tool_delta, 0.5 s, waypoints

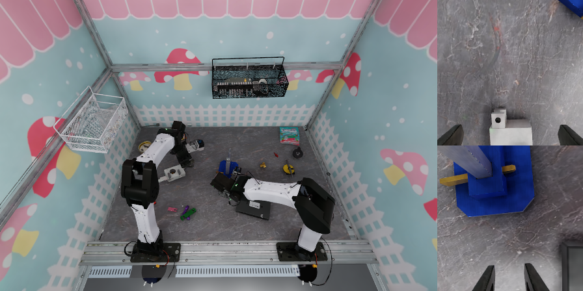R 52 818 380, -6 88 48, 95 20 -25, 30. L -155 775 533, 24 96 17, 42 6 -91, 87. Camera 876, 0 78 63, 100 0 0

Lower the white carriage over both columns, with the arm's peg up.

R500500500500500500501 L446495523497482491501
